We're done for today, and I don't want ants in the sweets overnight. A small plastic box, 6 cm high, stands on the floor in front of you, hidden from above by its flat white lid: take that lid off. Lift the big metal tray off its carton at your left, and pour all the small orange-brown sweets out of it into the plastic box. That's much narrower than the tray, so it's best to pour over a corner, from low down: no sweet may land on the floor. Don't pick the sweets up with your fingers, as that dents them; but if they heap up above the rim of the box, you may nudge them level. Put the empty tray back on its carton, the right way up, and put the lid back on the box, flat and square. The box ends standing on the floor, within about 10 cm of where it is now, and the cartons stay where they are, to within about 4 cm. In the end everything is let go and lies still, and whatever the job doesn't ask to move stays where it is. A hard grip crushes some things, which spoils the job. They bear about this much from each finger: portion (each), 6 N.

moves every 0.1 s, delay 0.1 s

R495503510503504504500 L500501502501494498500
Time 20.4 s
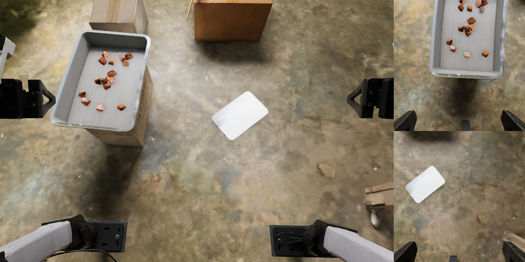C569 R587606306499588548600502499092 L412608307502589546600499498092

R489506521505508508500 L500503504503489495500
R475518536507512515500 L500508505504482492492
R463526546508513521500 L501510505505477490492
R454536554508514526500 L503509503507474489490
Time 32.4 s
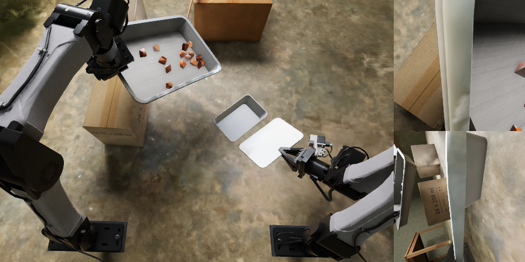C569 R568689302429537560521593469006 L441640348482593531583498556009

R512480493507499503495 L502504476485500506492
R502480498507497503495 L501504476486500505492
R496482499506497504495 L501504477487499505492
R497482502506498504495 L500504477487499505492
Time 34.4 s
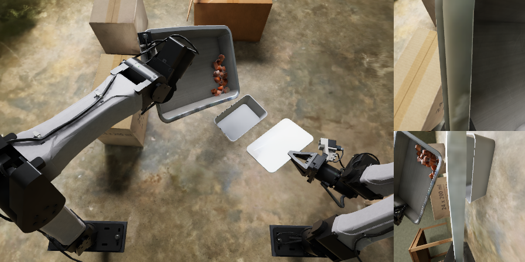C569 R572684299427530562519595476006 L466642342472571565595512528009

L506493484519507504492
L503491485518506503492
L498491487514503502492
L495492488511501501492
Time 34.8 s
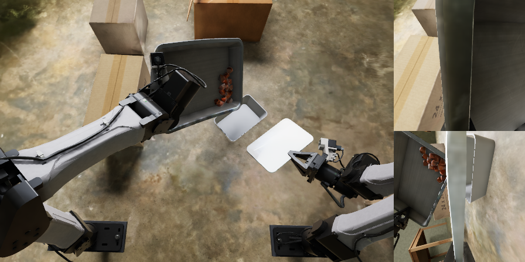C569 R572684299428530562519595476006 L470646337476561576597516518009

L493490492508499500492
L491489494507498500492
L492488495506497499492
L491489494505497499492
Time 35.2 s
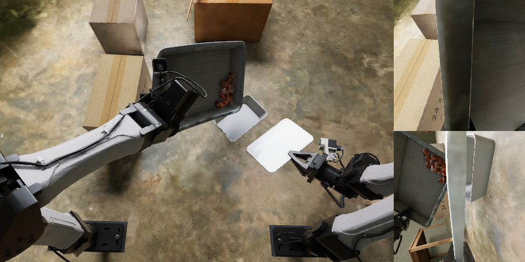C569 R572684299428530562519595476006 L471647336478558579597517516009

L491489493505497499492
L491490493504497499492
L493491495504497499492
L496494497503498499492
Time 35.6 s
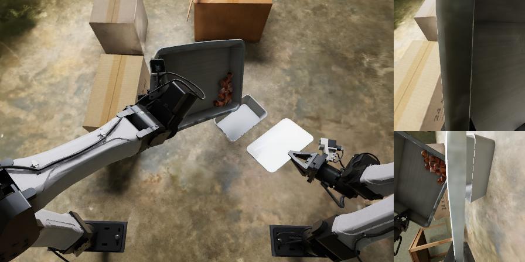C569 R572684299428530562519595476006 L469645335477555580597516517009

L498499498
L499503499
L500503499
L500502500
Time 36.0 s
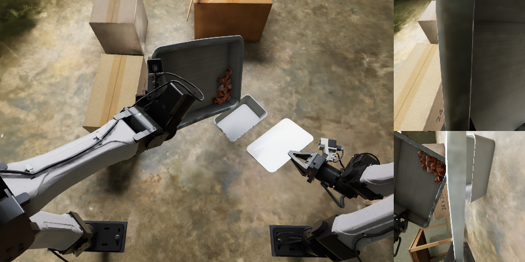C569 R572684299428530562519595476006 L468643335476554581597516518009

L500502500
L500502500
L500502500
hold
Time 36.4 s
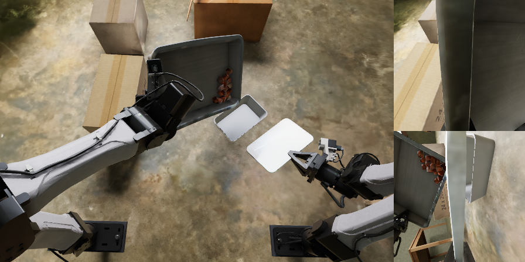C569 R572684299428530562519595476006 L468643335476554581597515519009

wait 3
L504494502503502504492
L507487503506503508492
L513480503510505511492
L517476502513507514492
L519475501514508515492
L519475499514508515492
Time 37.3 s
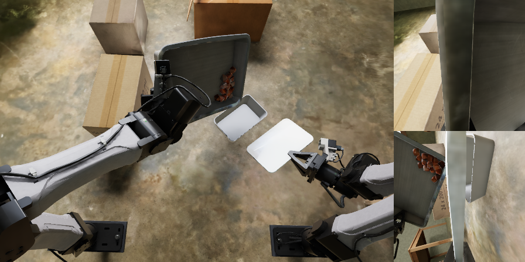C569 R572684299428530562519595475006 L473639334477545586597521515009

L518475497514507515492
L517474496515506513492
L515476495515505512492
L514477494514505510492
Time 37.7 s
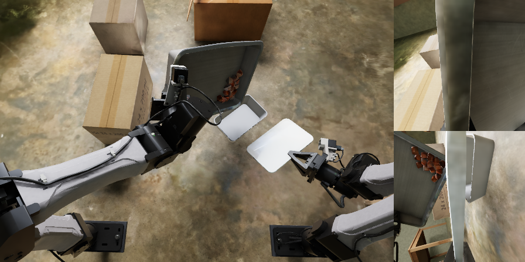C569 R572684299428530562519595475006 L479635332481532593594532509009

L511479494513504508492
L510481495511504507492
L508482495510503506492
L507484496509503505492
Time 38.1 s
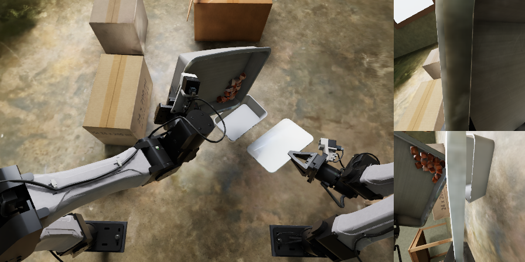C569 R572684299428530562519595475006 L483633330484521596592540506009

L507485496509503504492
L508486495508503504492
L508487495508504504492
L509488495508504504492
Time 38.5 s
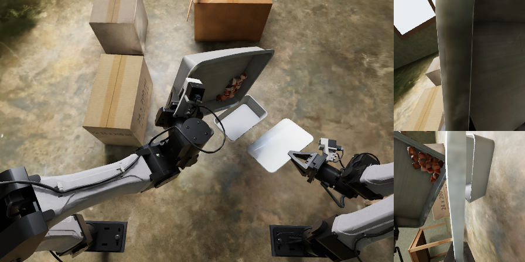C569 R572684299428530562519595475006 L484631328486514598590543507009

L509490495508504504492
L510491495508504504492
L511494496507505504492
L512498497507506505492
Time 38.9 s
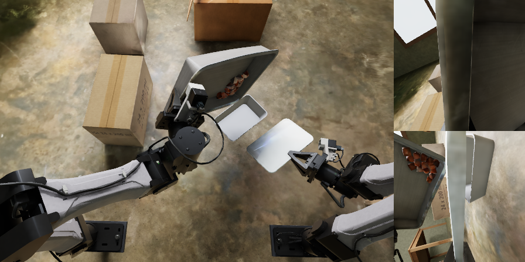C569 R572684299428530562519595475006 L485628326488506599589545508009

L516502499505507508492
L520505500504507510492
L526504502504509513492
L530502504504510514492
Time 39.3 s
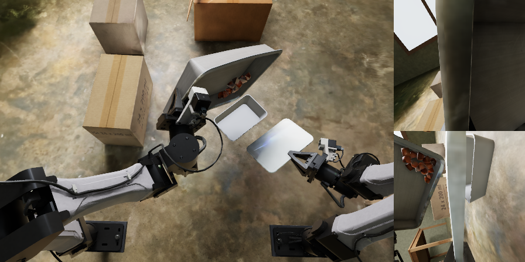C569 R572684299428530562519595475006 L487627325490500600587548508009

L537498506504512516492
L544494508505514518492
L555486508506516520492
L564481508507518522492
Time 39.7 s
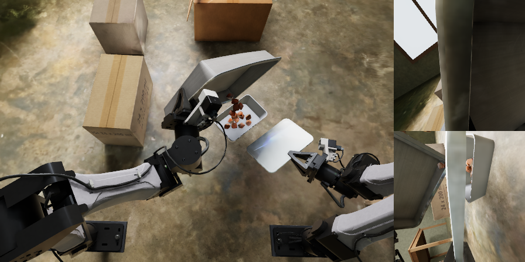C569 R572684299428530562519595475006 L491627326492497600581558508009

L564480502508518523492
L561482497509518524492
L556490491510517524492
L553495488511516523492
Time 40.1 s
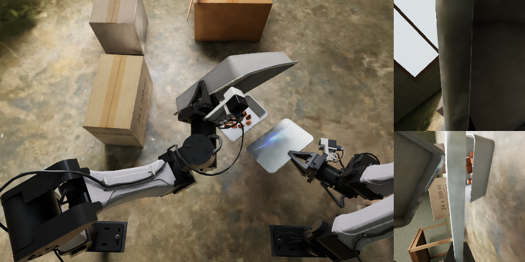C569 R572684299428530562519595475006 L503620326502490600573568505009

L549501487510515521492
L547502487509514519492
L539504492506513514492
L533506497504512510492
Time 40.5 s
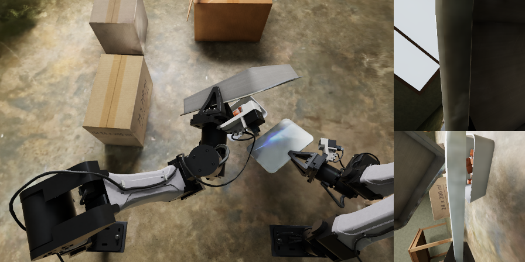C569 R572684299428530562519595475006 L511621322509487599564577504009

L517502505499509504492
L505499511495506499492
L482497514491501489492
L459491515488496480492
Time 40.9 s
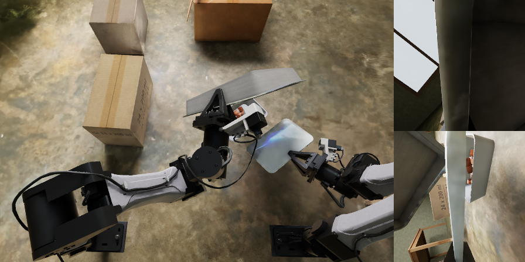C569 R572684299428530562519595475006 L512622321510489599566575502009

L438499508487489475492
L428514501485485474492
L440524499482486483492
L454528501479489492492
